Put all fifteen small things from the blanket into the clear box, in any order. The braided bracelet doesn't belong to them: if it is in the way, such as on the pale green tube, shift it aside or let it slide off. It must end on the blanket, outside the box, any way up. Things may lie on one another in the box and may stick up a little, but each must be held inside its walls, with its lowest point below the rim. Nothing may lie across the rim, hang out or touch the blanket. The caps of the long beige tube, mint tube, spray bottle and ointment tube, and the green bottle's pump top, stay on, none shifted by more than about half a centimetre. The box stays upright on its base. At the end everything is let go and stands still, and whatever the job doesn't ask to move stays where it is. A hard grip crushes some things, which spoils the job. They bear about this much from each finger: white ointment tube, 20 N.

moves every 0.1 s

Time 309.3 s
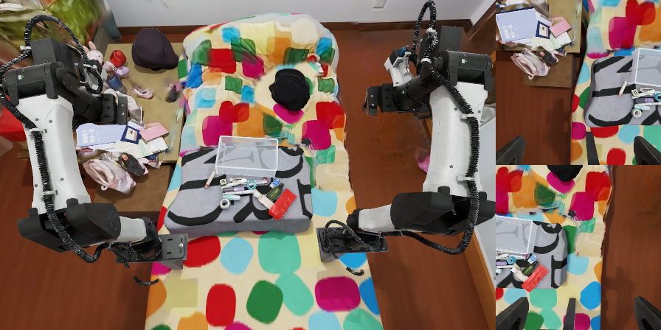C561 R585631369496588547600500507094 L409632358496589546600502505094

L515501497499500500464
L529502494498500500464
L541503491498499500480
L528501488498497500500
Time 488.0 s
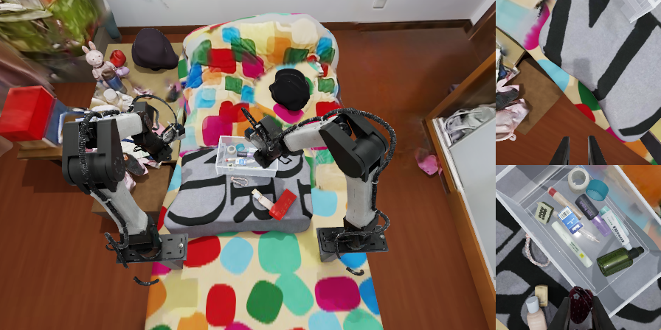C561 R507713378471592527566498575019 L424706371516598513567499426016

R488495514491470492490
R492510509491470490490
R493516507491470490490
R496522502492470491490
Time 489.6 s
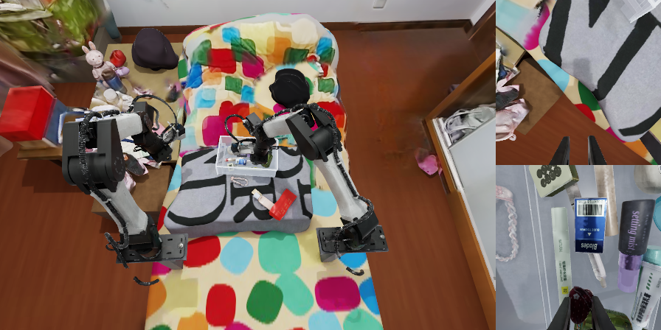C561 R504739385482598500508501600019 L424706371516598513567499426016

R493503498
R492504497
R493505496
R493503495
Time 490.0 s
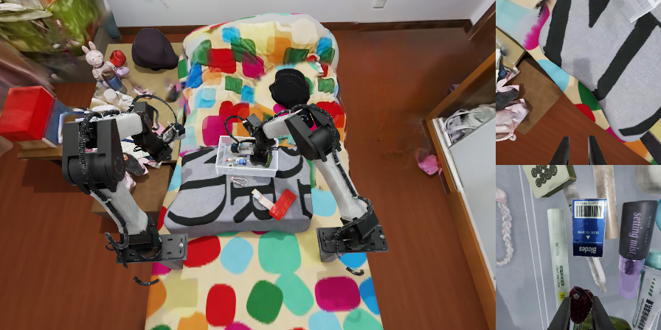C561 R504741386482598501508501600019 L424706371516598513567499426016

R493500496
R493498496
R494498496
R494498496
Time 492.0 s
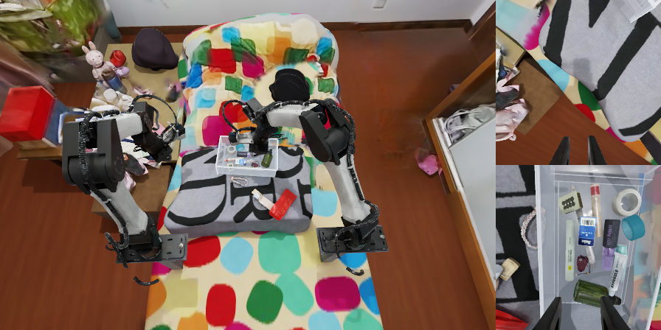C561 R502718384477597501498499600035 L424706371516598513567499426016

R530486453497478497500
R530495452497477497500
R525492457499476499500
R521487463501477501500
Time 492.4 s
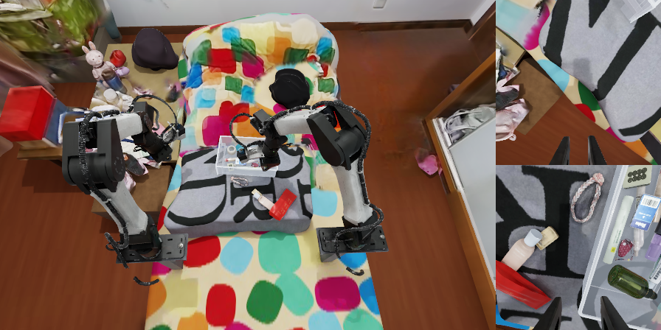C561 R512720368483598490479506598035 L424706371516598513567499426016

R518486466503477504500
R518488466504476505500
R518491467503477504500
R518495467503477504500
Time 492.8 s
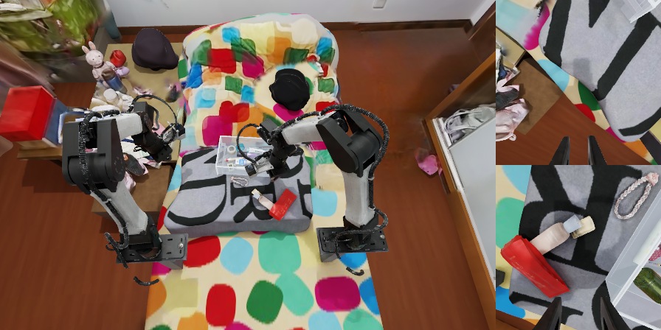C561 R518719357484598487461506592035 L424706371516598513567499426016

R517498467504476504500
R518499468503478504500
R517504469503477504500
R515508473503478504500
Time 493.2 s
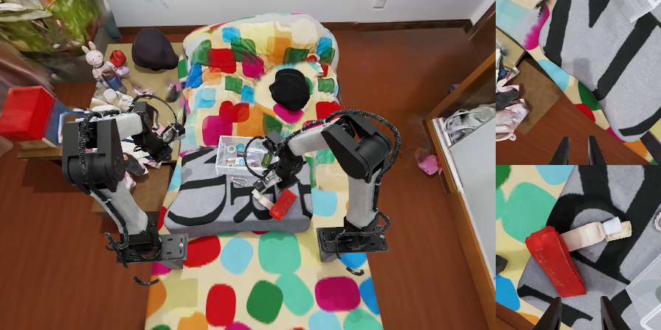C561 R524722346486598484444506582035 L424706371516598513567499426016

R515510474503478504500
R509505482503483504500
R505505490503485504500
R502506495503487504500
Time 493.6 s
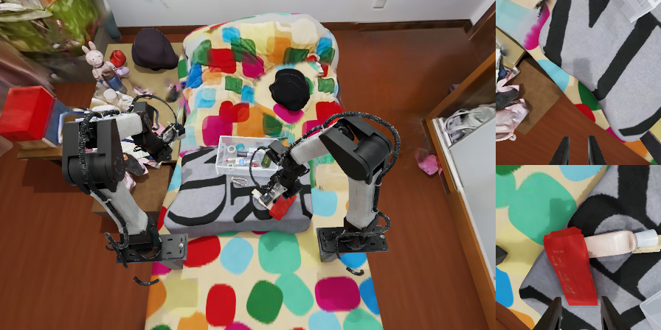C561 R527726341487598483432504573035 L424706371516598513567499426016

R504509494502488503500
R507512490501489502500
R509513489500490500500
R509512488499491500500
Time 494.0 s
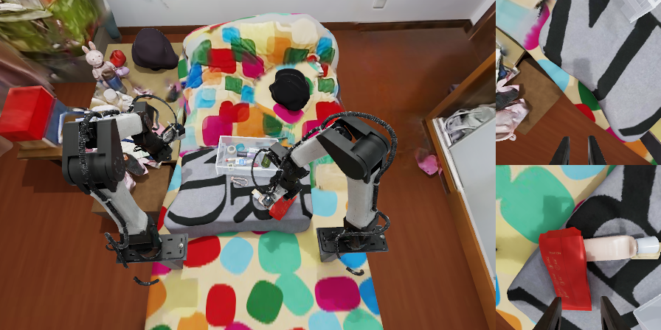C561 R527729341486598484427500568035 L424706371516598513567499426016

R509511490499491499500
R509510490499492499500
R510511489498492499500
R510508489498493499500
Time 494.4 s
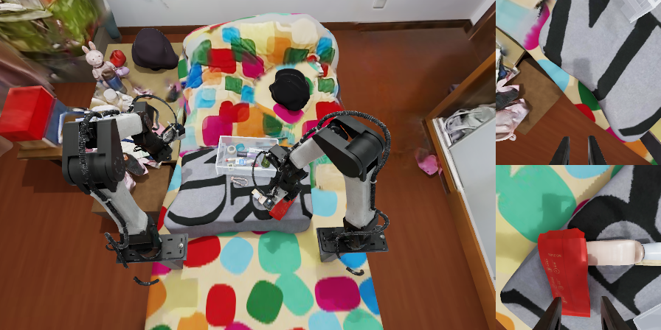C561 R527731340486598484423500564035 L424706371516598513567499426016

R510506489498494499500
R509503490498496499500
R509502490498497498500
R509502490498497498500
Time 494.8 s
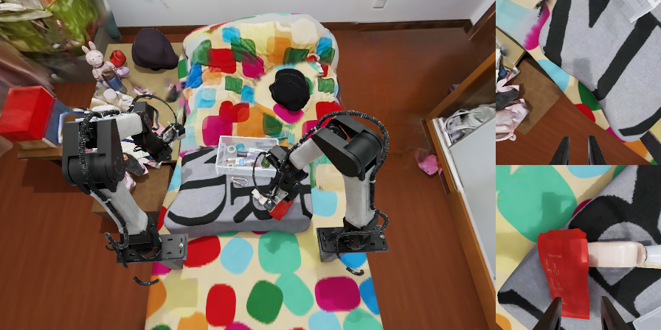C561 R527732340486598484422499563035 L424706371516598513567499426016

R509502489498497498500
R508501491498497498500
R505500495
R502499498
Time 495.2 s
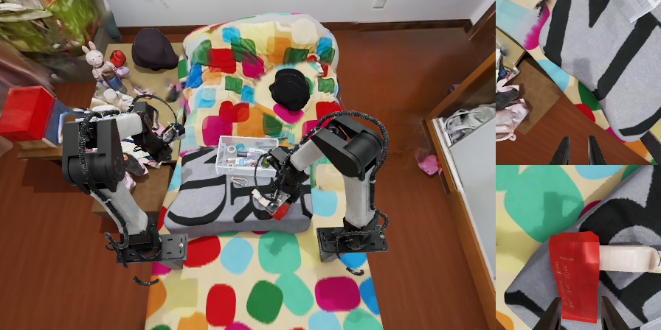C561 R529733338488598483421501561035 L424706371516598513567499426016

R502499498
R502499498
R502499498
R501499499
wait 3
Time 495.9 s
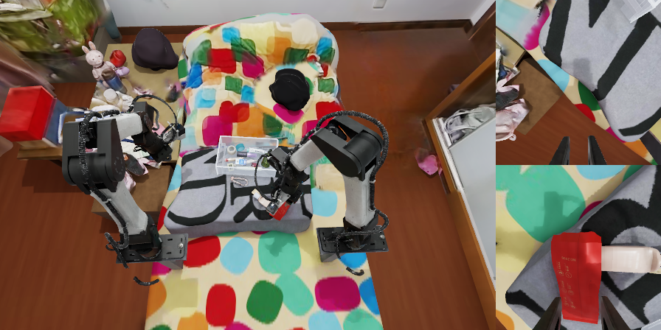C561 R530733338488598482420502560035 L424706371516598513567499426016

hold
hold
hold
hold
